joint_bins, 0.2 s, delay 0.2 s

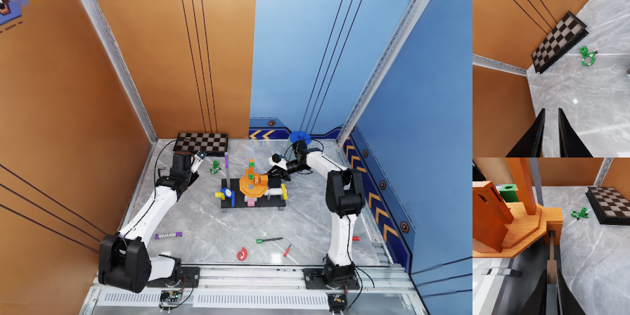R joints 8 124 95 -50 -60 -77, 414 -96 117, -3 87 -50, 100 4 0, 12. L joints -12 76 58 -23 -17 37, 385 280 203, 77 14 -63, -36 -72 -60, 20. Camera -131 52 897, 64 1 -77, 1 -100 -1

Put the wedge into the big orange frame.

130 128 128 131 128 132 0 128 128 128 128 128 128 52
